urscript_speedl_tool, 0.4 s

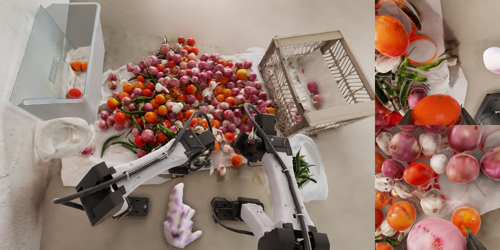R 215 738 174, -13 97 21, 80 23 -56, 54. L -37 741 109, -21 98 -6, -4 -7 -100, 43. Camera 837, 1 94 34, 100 -1 0

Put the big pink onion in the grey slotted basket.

speedl(in_tool([-0.002, 0.003, 0.006, -0.01, -0.01, 0.00]), a=5) # right
rq_move(113) # right
speedl(in_tool([-0.001, 0.000, 0.005, -0.01, 0.00, 0.00]), a=5) # left
rq_move(140) # left
